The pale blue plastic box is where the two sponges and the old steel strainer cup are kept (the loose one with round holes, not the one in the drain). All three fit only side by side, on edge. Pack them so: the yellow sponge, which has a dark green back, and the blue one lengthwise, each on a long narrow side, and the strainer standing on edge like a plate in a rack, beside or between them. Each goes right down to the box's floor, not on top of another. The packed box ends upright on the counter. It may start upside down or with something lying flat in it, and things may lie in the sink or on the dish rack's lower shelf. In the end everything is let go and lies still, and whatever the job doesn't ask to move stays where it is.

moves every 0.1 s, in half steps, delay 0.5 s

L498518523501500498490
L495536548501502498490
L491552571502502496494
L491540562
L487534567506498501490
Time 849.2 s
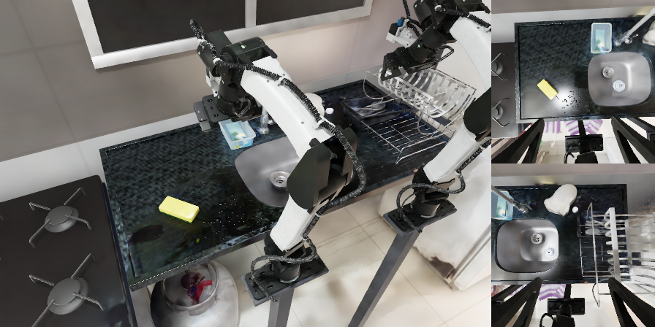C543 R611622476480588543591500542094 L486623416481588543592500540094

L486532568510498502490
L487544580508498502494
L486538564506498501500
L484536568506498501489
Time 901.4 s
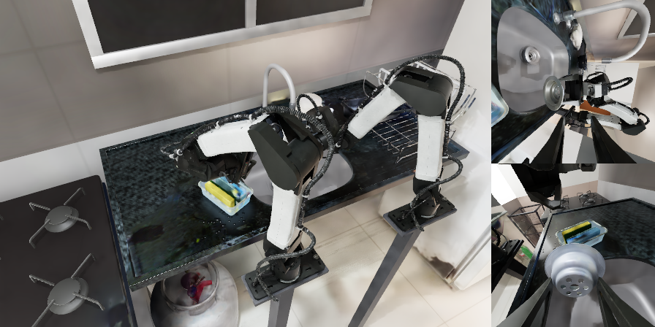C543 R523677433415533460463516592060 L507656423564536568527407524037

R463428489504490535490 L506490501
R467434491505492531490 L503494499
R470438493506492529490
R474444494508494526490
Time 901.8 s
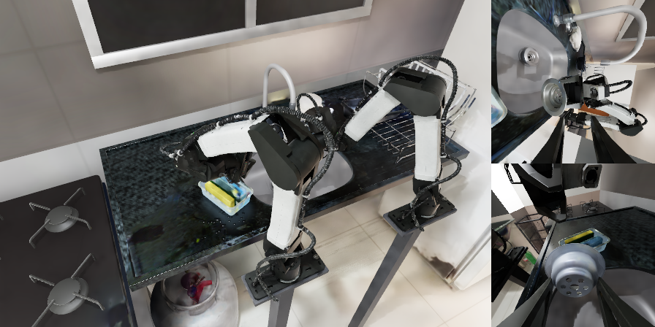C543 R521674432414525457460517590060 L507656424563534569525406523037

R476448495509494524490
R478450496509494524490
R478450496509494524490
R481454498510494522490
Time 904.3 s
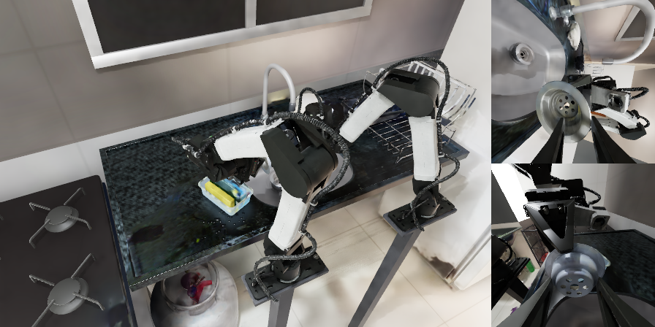C543 R516664431413511453453509588060 L513658427564532570522405524037

L495488511506498501500
L496490509
L498488510
L498490508
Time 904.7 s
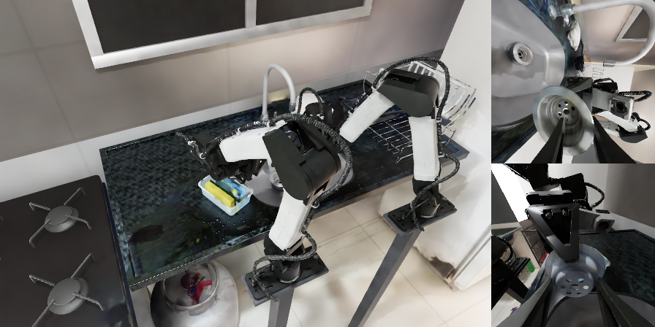C543 R516664431413511453453509588060 L514659430564532570521405524037

L499492506
L499498502
L500500500
hold
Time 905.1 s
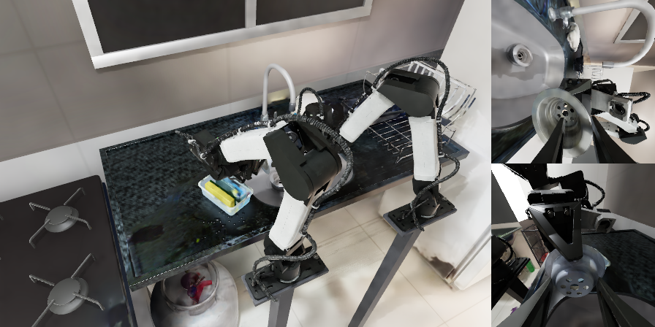C543 R516664431413511453453509588060 L514658430563531571521405523037

hold
L500500500499500502490
L500500500499500502490
L500500500499500502485
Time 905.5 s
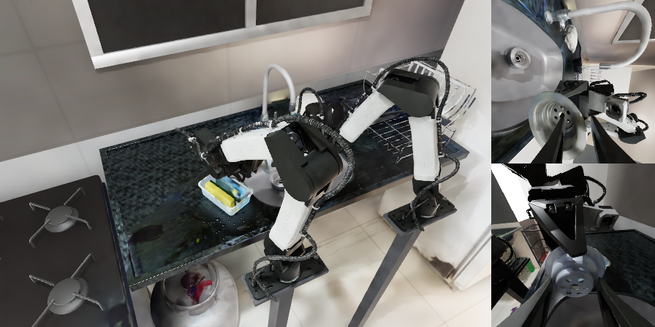C543 R516664431413511453453509588060 L514657431563530572521405521037

L502496501500500500490
L504492502503502499486
L504494500501500498488
L504494500498500495490
R501502498507498503490 L505494498495498491492
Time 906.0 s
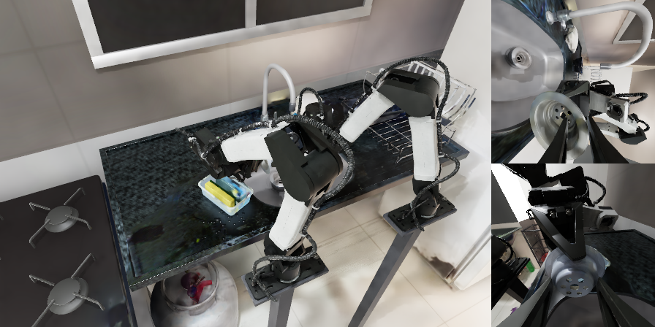C543 R515664431413511453453509588060 L513658431563531571521405522026

R501502498508498502523 L504494500496498489492
R501502498508500502523 L505494498496498489492
R500500500504500502516 L504496497496500494490
R499496502 L498504499
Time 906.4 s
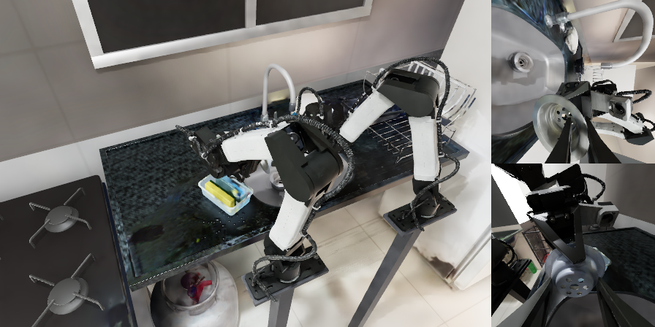C543 R516664431413511453454513588060 L513658432562532572527405519018

R520492514 L496508500501502507490
R540490523 L496508500501502507490
R556488531 L496508500499500506490
R571480533 L494508504501500507490
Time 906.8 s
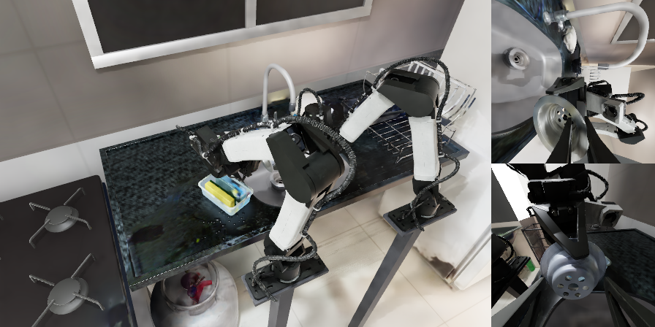C543 R516665430413512452453509588082 L514656432563529572520404521017

R571468529497502496500 L463508498501490512490
R569464521498506490500 L433510493500478518490
R567470518496510485500 L411510487498470519490
R568480521491512481500 L399510486497466521490
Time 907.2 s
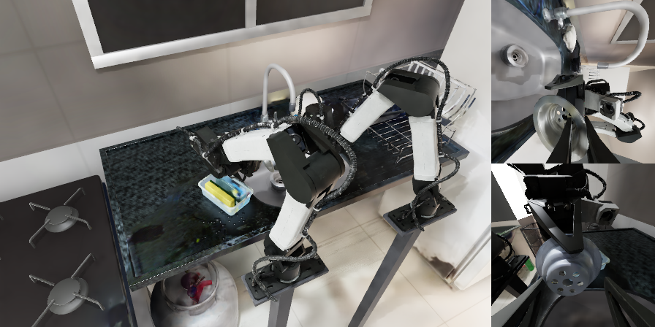C543 R517667432412513454455509589082 L515656431564529571519404522017

R570496526489516475500 L399508484496468522490
R569502528486518474500 L401508485496468522490
R573502532488524470500 L409530486497470521490
R578500536487528467500 L416552487495472520490
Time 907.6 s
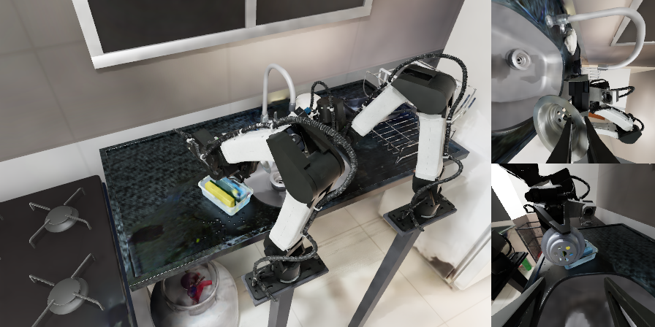C543 R526664439410516460461510591082 L510657430559530575521405522017

R565502526489522473500 L435552494497480516490
R568500529489524473500 L458544496497486512490
R572498536489526471500 L474526499498492510490
R557488533493522477500 L478516499498492508490
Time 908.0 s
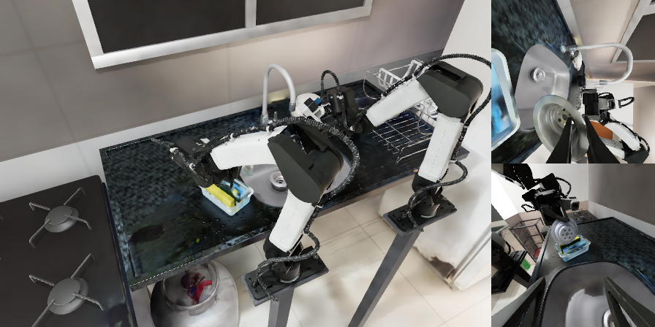C543 R535661445409524467470514594082 L497657427544534583523406526017

R559476539495524478500 L481514498497494505490
R564478539494526475500 L483514499497494505490
R556480531494522480500 L483514499497494505490
R562478533495524478500 L486514498498494504490
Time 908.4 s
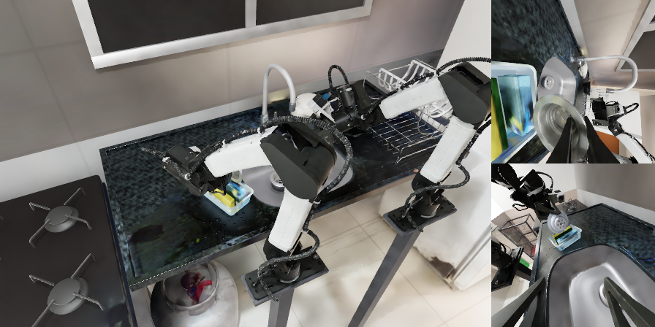C543 R545662450409536478485522596082 L490662426536537586526408529017

R568478534493524477500 L490510498
R556478531493522481500 L494508499
R557476529496522480500 L497502501
R553478523493520481500
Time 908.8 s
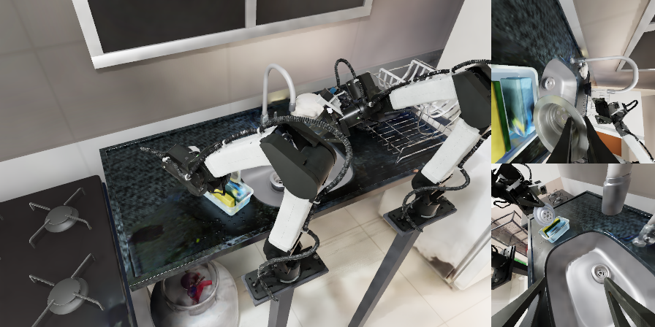C543 R554662457413547489500524597082 L489662426534538586527408529017

R556476526495522482500
R543474520497518488500
R536478512498514490500
R533476511497512492500
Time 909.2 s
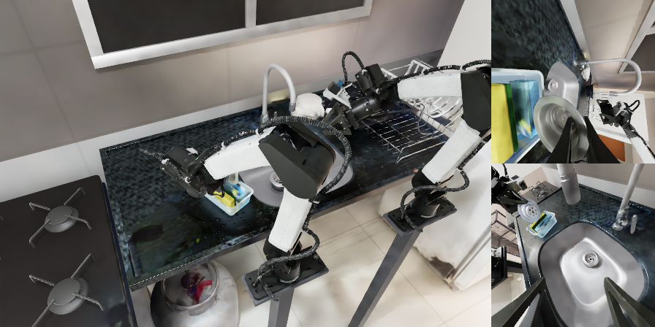C543 R562661464418557497515525596082 L487664425532539587528409530017

R531474514499514493500
R526472515501512494500
R524476511500512496500
R524476511499510497500
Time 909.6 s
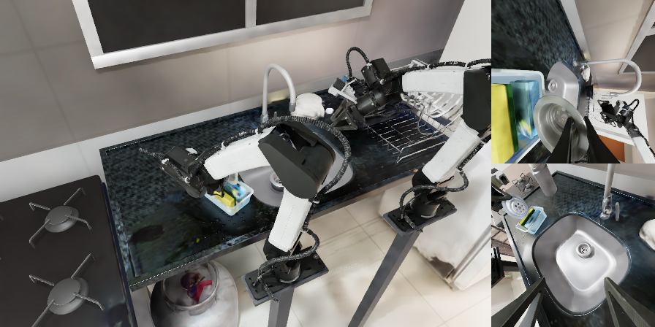C543 R569661468424565503525526593082 L487664425532539587528409531017

R524476511499512497500
R522474510499510497500
R516476508499508497500
R511478505500508500500
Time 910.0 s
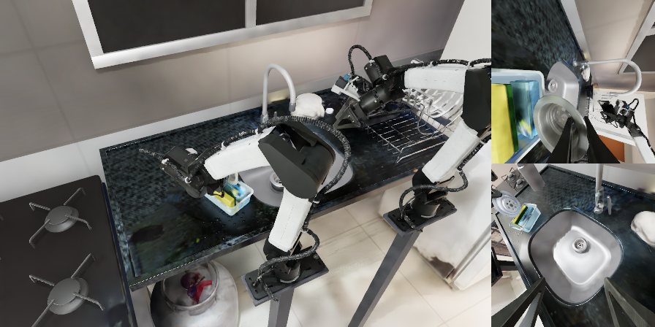C543 R572660470428569506531525592082 L487664425532539587528409531017

R507480503499506502500
R506482501498506504500
R506480501498504504500
R506480501498504504500
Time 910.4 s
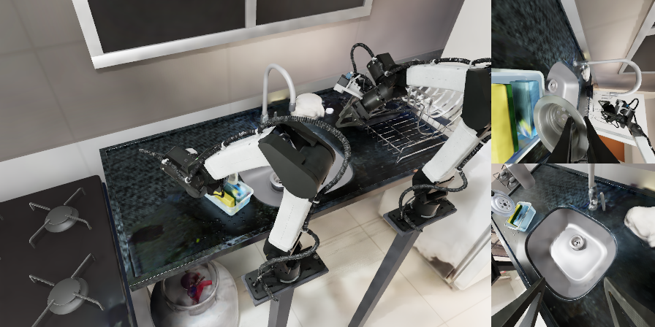C543 R575660472430571508535524591082 L487664425532539587528409531017

R504480502
R500484500
R497488496
R497490496
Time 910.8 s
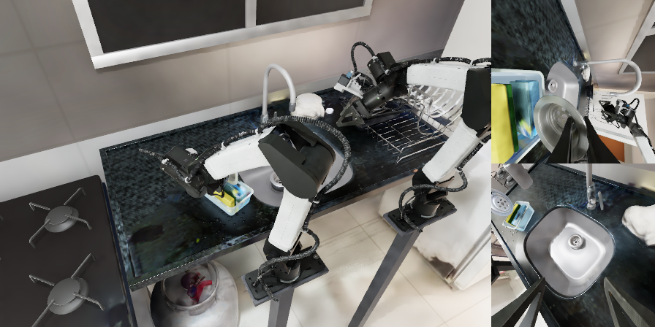C543 R576659472431572509536523590082 L487664425532539587528409531017

R497492496
R496496498
R496498498
R496498498
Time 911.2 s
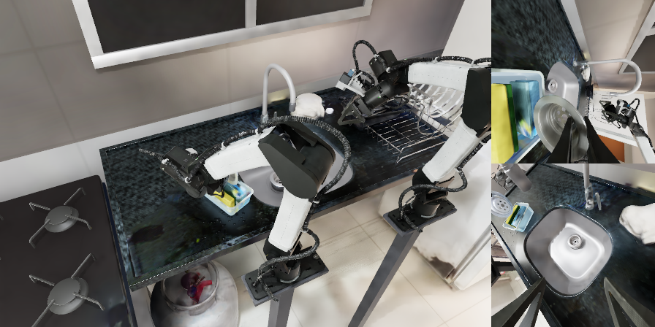C543 R577658472432572510537523590082 L487664425532539587528409531017

hold
hold
hold
hold
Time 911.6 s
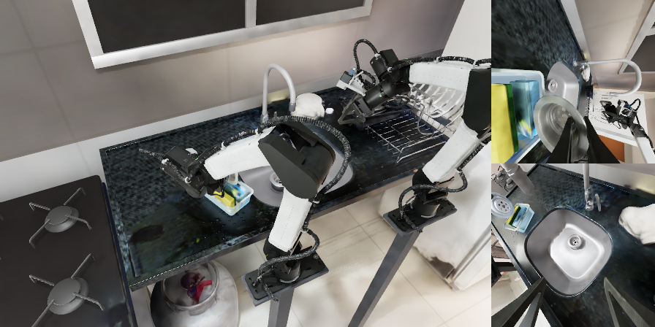C543 R577657472431572510538523590082 L487664425532539587528409531017

hold
L496502500502500510490
L487504500507498519490
L482506500510498527490
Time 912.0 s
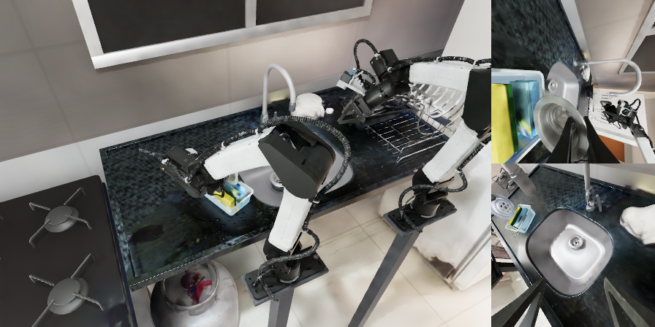C543 R577657472431571510537524590082 L487664425532539587528409531017

L476502500514496537490
L471508495512496536490
L469516490510496531490
L467522485508498526490
L470528479506498520490
L473536487504500515490
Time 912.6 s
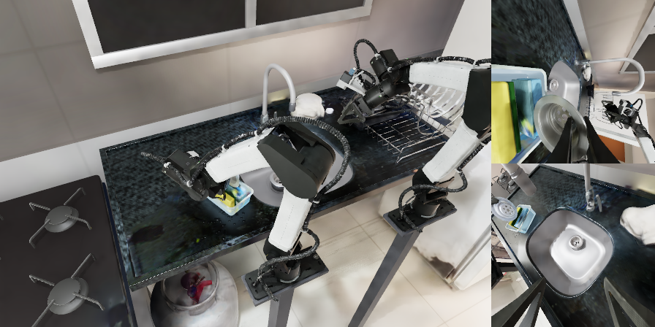C543 R576657472431571509537524590082 L488666425531539587529409530017

L479538497505502513490
L483536508505504513490
L484532510505502513490
L486522511507502514490
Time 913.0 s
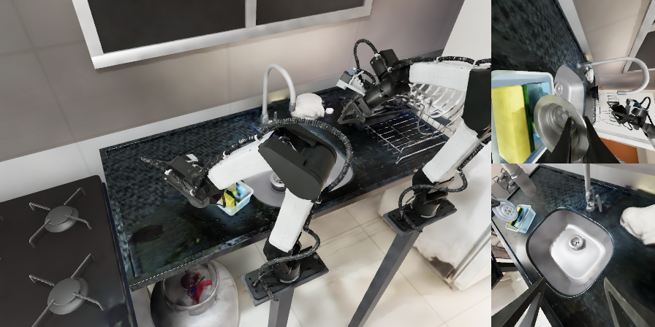C543 R576657472431571509537524590082 L485669422526538589536411528017

L490518511506502511490
L491510509506500511518
L492504507505500509518
L495500506503500508514
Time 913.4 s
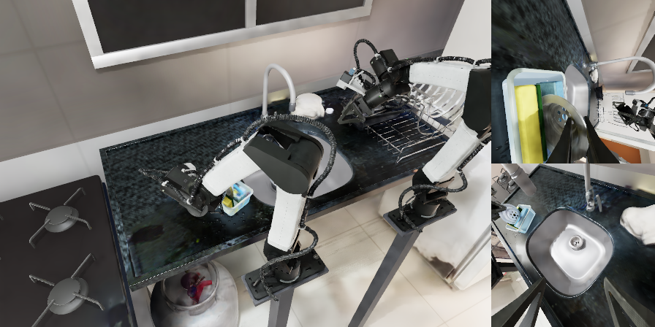C543 R576657472431571509537524590082 L484676421526539588536411529017

L495498506504500506500
L501498494502500505500
L507496481
L506490472502502505500
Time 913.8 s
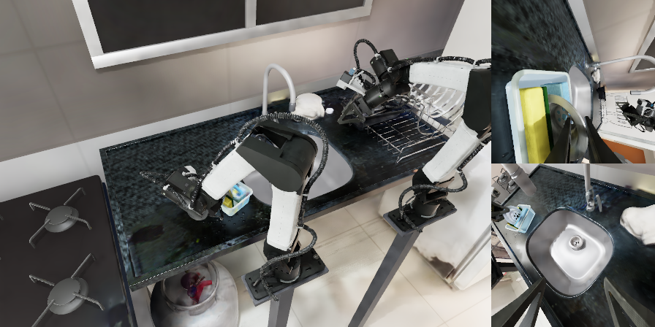C543 R576657472431571509537524590082 L484679421525539589539412528026

L507484466502502505500
L506480468505502504500
L503474470505504504500
L495454469506504505500
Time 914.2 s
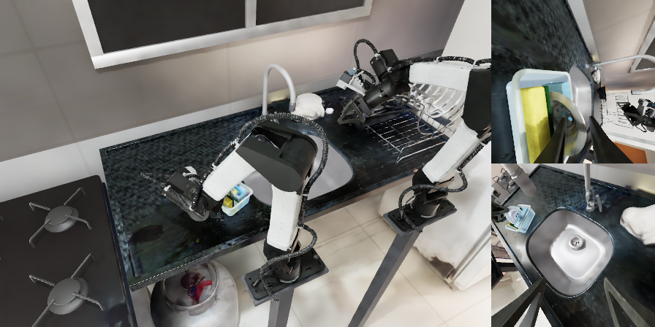C543 R576657472431571509537524590082 L484679421524539589539412527033

L486434465506504507500
L476404467506504507500
L478386467505506504500
L492410479504506502500
